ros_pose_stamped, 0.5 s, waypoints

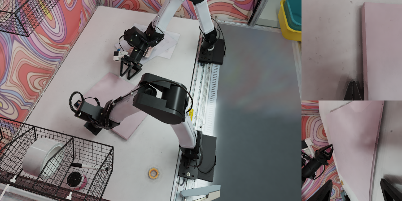R 369 15 45, 30 80 -52, -21 -47 -85, 76. L 436 274 15, 53 -19 -83, -34 -94 0, 0. Camera 101 560 810, 13 -49 -86, -97 -25 0
right_pose: {position: {x: 0.3685, y: 0.0152, z: 0.0450}, orientation: {x: -0.855, y: 0.167, z: -0.078, w: 0.485}}
right_gripper: {position: 0.0760}
left_pose: {position: {x: 0.4357, y: 0.2742, z: 0.0148}, orientation: {x: 0.941, y: -0.165, z: 0.289, w: 0.053}}
left_gripper: {position: 0.0000}

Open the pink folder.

right_pose: {position: {x: 0.3656, y: 0.0186, z: 0.0390}, orientation: {x: -0.859, y: 0.154, z: -0.075, w: 0.483}}
right_gripper: {position: 0.0768}
left_pose: {position: {x: 0.4349, y: 0.2723, z: 0.0104}, orientation: {x: 0.942, y: -0.165, z: 0.287, w: 0.054}}
